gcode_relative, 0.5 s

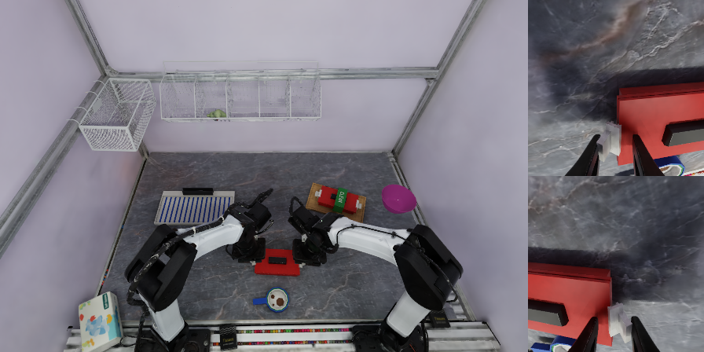R 223 -75 38, 2 18 -98, -7 -98 -19, 29. L 232 81 37, -1 -18 -98, -7 -98 18, 30. Camera -118 63 894, 64 -2 -77, -2 -100 1

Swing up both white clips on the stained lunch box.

T1 G91 G1 X-4.4 Y-15.5 Z32.3 A-1.5 B0.3 C2.2 S30.4
T2 G91 G1 X-12.3 Y8.1 Z33.8 A1.9 B2.5 C-0.5 S34.2
